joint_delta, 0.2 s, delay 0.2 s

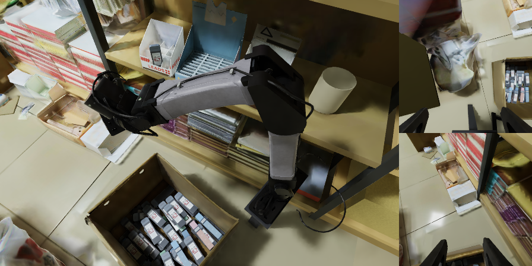R joints 32 104 77 -20 30 31, 448 -125 489, 76 -10 -65, -17 -98 -5, 45. L joints 13 78 100 -85 7 11, 276 361 644, 45 0 -89, 0 -100 0, 92. Camera -9 24 1023, 39 -40 -83, -72 -69 0

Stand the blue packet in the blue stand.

R586547537262278631501 L500500500500500500501
